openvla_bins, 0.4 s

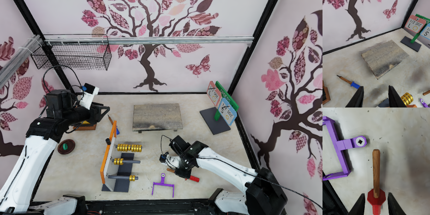R 94 308 808, -14 60 79, 28 -74 61, 35. L -247 2 710, 52 -23 82, 83 34 -44, 37. Camera 889, 0 -64 -77

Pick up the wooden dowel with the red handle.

128 128 128 128 128 128 93 112 154 153 125 131 105 97
